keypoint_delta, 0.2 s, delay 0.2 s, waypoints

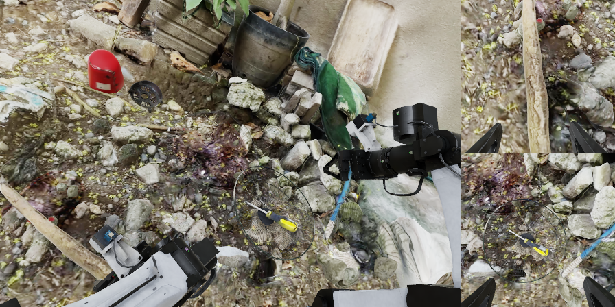R 443 407 424, -13 88 46, 96 1 27, 95. L -26 616 192, -53 78 35, 55 0 84, 71. Camera 725, 25 70 67, 94 -34 0

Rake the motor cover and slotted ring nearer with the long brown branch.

L511510499478491495493490496
